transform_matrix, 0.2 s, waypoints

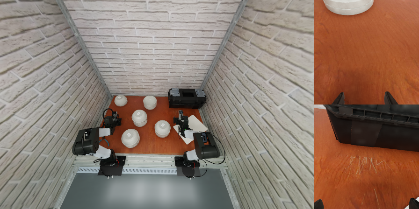R 384 -284 86, 89 -2 -45, 4 -99 13, 93. L 368 353 51, 82 2 -57, 5 -100 3, 45. Camera -112 -50 877, 64 0 -77, 1 -100 1
right matrix: 0.445 0.044 0.894 0.384 0.133 -0.991 -0.017 -0.284 0.885 0.126 -0.447 0.086; gripper: 0.093
left matrix: 0.564 0.049 0.824 0.368 0.053 -0.998 0.023 0.353 0.824 0.031 -0.565 0.051; gripper: 0.045

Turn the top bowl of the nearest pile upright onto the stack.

right matrix: 0.503 0.252 0.827 0.378 0.228 -0.961 0.155 -0.220 0.834 0.110 -0.541 0.128
left matrix: 0.786 0.020 0.618 0.333 0.097 -0.991 -0.091 0.359 0.611 0.131 -0.781 0.037; gripper: 0.024
